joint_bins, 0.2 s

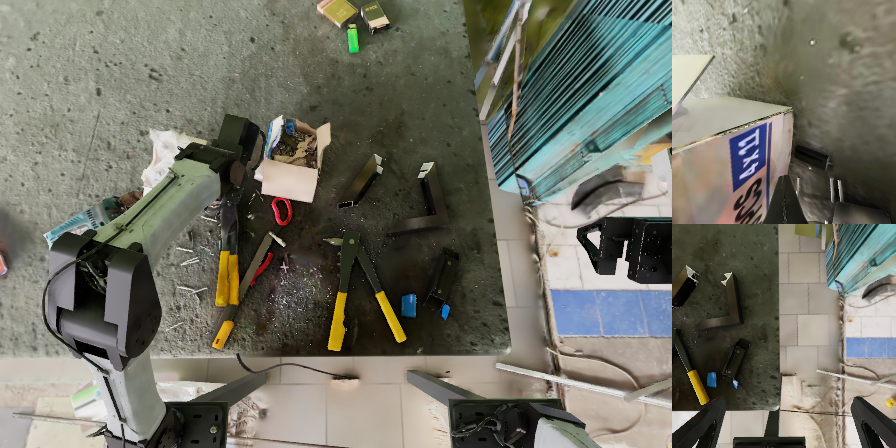R joints -14 77 98 -84 -6 -12, 276 -360 308, 46 0 -89, -1 -100 0, 95. L joints -16 129 96 -46 -33 3, 474 269 36, 31 48 -82, -18 -82 -55, 0. Camera 157 3 751, 29 0 -96, -1 -100 0

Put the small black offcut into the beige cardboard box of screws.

128 128 128 128 128 128 255 128 130 126 131 128 128 0
